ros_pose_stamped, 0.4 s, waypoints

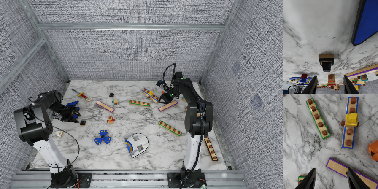R 461 -205 114, 23 48 -85, 80 -59 -11, 53. L 340 352 59, 4 -44 -90, 100 -1 5, 44. Camera -128 -60 869, 64 -1 -77, 0 -100 1
right_pose: {position: {x: 0.4607, y: -0.2050, z: 0.1138}, orientation: {x: -0.864, y: -0.421, z: -0.216, w: 0.172}}
right_gripper: {position: 0.0533}
left_pose: {position: {x: 0.3403, y: 0.3523, z: 0.0586}, orientation: {x: 0.694, y: 0.683, z: -0.144, w: 0.177}}
left_gripper: {position: 0.0438}

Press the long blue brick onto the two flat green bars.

right_pose: {position: {x: 0.5142, y: -0.1857, z: 0.0891}, orientation: {x: -0.892, y: -0.392, z: -0.202, w: 0.099}}
right_gripper: {position: 0.0534}
left_pose: {position: {x: 0.3420, y: 0.3523, z: 0.0594}, orientation: {x: 0.696, y: 0.680, z: -0.143, w: 0.181}}
left_gripper: {position: 0.0443}
